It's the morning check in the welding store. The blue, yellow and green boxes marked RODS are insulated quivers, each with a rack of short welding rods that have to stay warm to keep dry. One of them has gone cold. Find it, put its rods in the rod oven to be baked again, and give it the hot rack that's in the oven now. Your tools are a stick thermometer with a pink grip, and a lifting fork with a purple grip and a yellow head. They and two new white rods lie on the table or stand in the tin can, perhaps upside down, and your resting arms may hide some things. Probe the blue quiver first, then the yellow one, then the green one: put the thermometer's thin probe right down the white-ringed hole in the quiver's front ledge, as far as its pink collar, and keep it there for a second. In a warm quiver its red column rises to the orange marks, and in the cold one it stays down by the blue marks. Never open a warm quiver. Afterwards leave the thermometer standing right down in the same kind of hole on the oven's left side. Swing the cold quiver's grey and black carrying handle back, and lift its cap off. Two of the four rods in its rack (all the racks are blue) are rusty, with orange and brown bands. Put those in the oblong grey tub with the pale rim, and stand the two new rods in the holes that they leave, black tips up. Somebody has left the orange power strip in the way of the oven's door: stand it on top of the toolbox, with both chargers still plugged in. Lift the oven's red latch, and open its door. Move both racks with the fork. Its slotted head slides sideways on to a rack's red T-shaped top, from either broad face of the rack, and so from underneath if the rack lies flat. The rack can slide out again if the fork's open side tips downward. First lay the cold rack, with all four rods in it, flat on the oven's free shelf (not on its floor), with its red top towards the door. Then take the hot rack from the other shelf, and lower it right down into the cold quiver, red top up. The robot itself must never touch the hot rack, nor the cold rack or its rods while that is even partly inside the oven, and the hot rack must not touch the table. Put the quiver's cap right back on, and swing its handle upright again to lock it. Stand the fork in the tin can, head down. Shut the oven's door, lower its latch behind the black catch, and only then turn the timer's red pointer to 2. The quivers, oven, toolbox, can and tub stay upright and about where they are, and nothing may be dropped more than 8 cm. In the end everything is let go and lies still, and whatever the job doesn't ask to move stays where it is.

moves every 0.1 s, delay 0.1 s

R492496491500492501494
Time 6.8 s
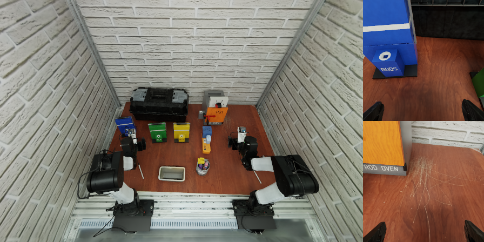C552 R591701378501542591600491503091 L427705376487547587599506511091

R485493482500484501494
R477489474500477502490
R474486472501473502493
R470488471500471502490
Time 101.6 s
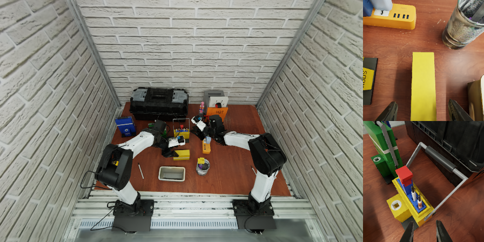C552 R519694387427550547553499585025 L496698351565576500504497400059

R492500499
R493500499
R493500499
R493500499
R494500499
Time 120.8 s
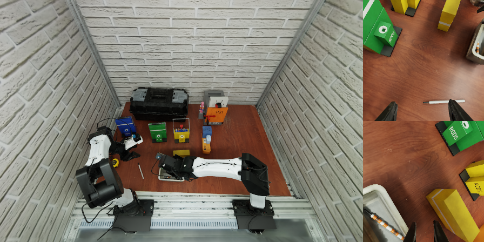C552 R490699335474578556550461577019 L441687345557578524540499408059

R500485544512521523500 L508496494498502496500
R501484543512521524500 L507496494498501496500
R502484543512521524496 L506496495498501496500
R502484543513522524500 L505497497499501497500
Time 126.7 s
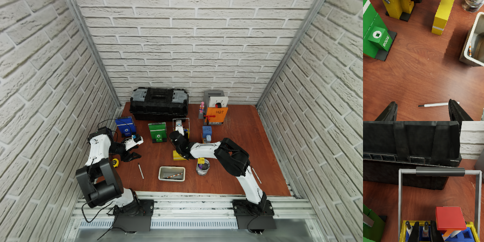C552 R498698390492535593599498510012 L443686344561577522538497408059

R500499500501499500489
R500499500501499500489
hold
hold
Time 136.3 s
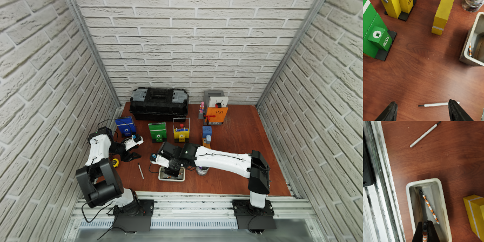C552 R485688319461592509522500598005 L443686344560577522538497408059

R496539503
R493526504501501503496
R492520505501501503496
R493517505501501504496
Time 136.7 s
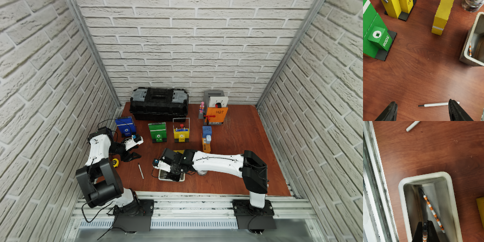C552 R486700318463593508522500598005 L443686344560577522538497408059

R495513504
R497510503
R497504504
R498501504500501501516
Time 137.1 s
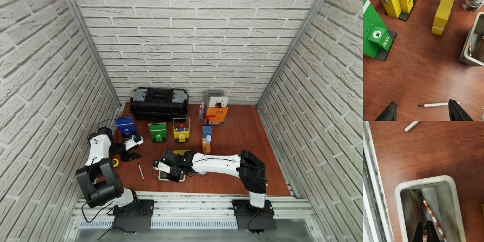C552 R485704318461592509522500598005 L443686344560577522538497408060

R499502503500501500516
R500502503500501499513
R500502502
R500501502
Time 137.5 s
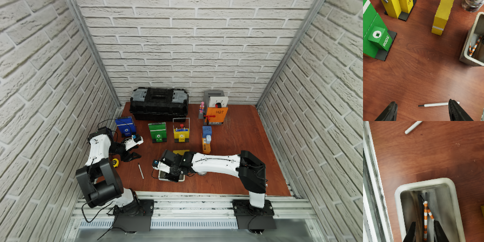C552 R484704318460591509522500598020 L443686344560577522538497408060

R500499502
R500482501
R500467501
R500469500
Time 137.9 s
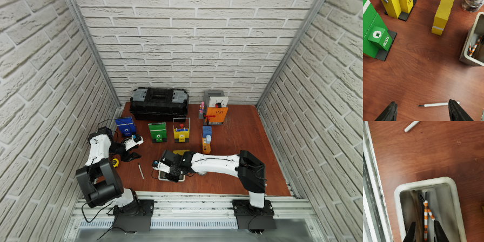C552 R484703318461592508522500598020 L443686344560577522538497408060

R502478500
R506489499
R506490499
R504489500
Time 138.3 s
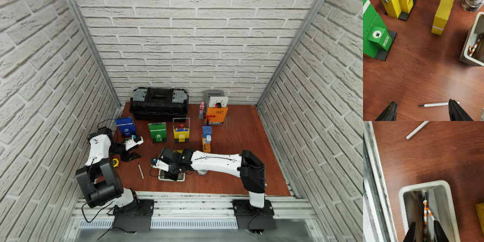C552 R483699319462592508522500598020 L443686344560577522538497408060

R502488500
R501488501
R500488501
R499491502
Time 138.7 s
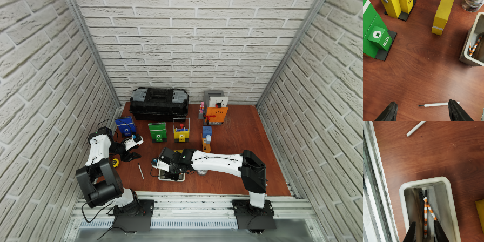C552 R484698318462592508522500598020 L443686344560577522538497408060

R499495501
hold
hold
hold
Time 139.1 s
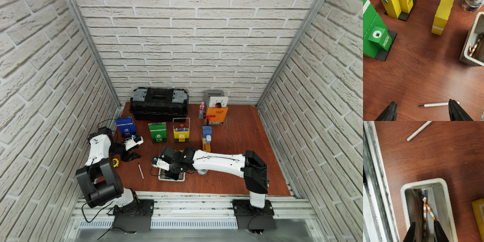C552 R484696319461592509522500597020 L443686344560577522538497408060

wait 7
R515499498498503499500
R530497497497505497500
R544496494496507496500
R536496495496506496500
R537498496496507495500
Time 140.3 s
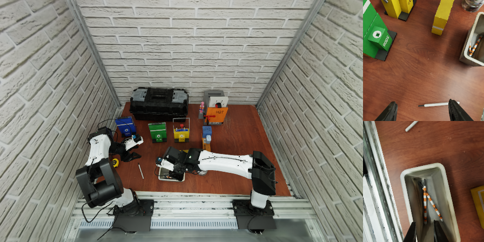C552 R491694317462592509526501597020 L443686344560577522538497408060

R540502495495507494500
R551504493493508492500
R541503495494507493500
R539501495494507494500
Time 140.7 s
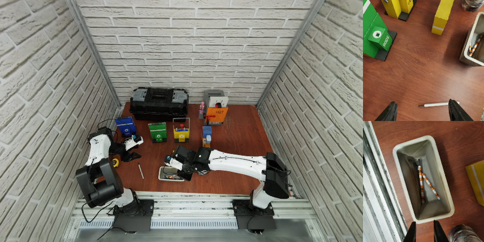C552 R502692317466594509533503594020 L443686344560577522538497408060

R542504493494507493500
R551506492492508492500
R541505493493506493500
R540504493493507494500
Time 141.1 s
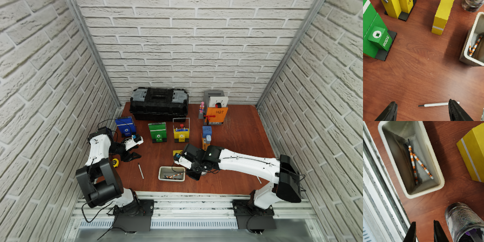C552 R516689317471595508542505591020 L443686344560577522538497408060

R542506492492507493500
R551507491491508492500
R540506492493506493500
R540506492492506493500
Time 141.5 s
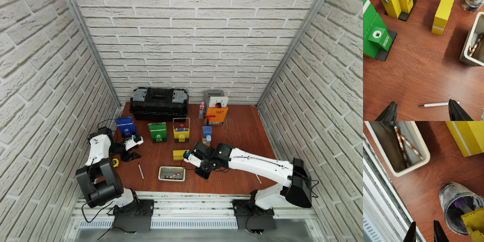C552 R526689317475596507549506587020 L443686344560577522538497408060

R543508492491507492500
R552509494490509491500
R541508492492506492500
R540508491492505493505
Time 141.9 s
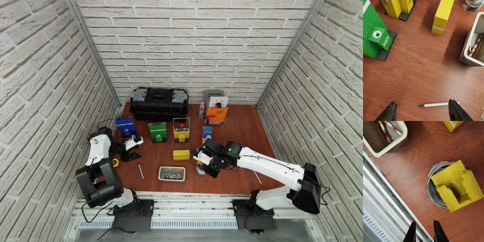C552 R537688317480598505558508581020 L443686344560577522538497408060

R542509491491504492505
R550510493490506491500
R540509492491504493500
R539510491490503493500
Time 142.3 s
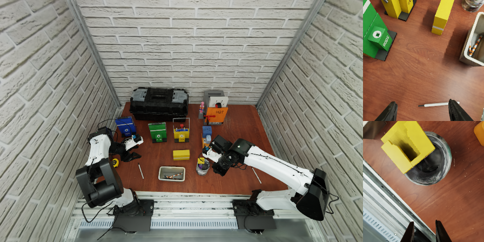C552 R549688319484599503566508575024 L443686344560577522538497408060

R541511492489504493500
R548511494489506492500
R537510491490503493500
R536510491490503494500
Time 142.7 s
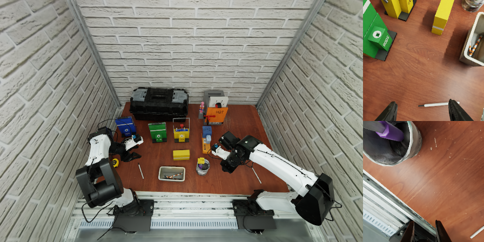C552 R562689321490599498574509566024 L443686344560577522538497408060

R540512494489504493500
R547514496488507492500
R536512493489503493500
R535514494488502493500
